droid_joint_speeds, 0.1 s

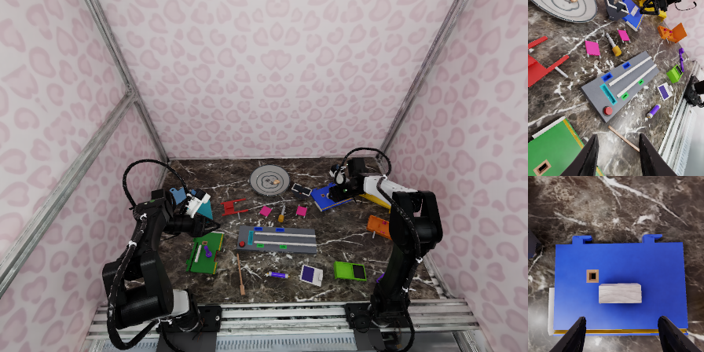R joints 2 111 76 -28 -8 -17, 458 -266 57, 43 16 -89, 36 -93 1, 61. L joints 16 78 55 -64 55 45, 254 234 169, 25 -78 -57, -58 -59 55, 39. Camera -140 64 874, 66 -1 -75, -2 -100 0

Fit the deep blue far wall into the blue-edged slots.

[0.02, 0.11, 0.00, 0.12, 0.01, 0.02, 0.36, 0.00, 0.00, -0.01, 0.00, 0.00, -0.01, 0.57]
